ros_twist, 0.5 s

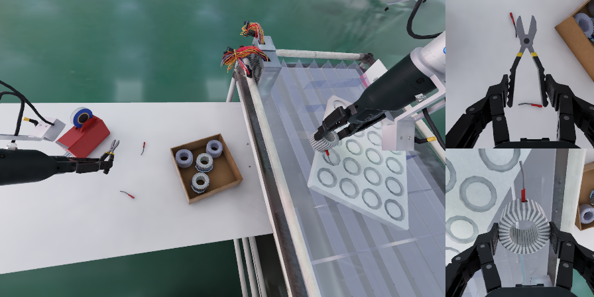R 391 -377 314, 3 8 -100, -3 100 8, 62. L 409 246 131, 37 -49 -79, -36 -86 37, 46. Camera 147 -4 717, 46 -18 -87, -9 -98 15

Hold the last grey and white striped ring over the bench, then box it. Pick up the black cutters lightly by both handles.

right_twist: {linear: {x: 0.040, y: 0.104, z: -0.009}, angular: {x: 0.07, y: 0.01, z: -0.30}}
right_gripper: {position: 0.045}
left_twist: {linear: {x: -0.085, y: -0.014, z: 0.009}, angular: {x: -0.23, y: 0.03, z: -0.03}}
left_gripper: {position: 0.043}
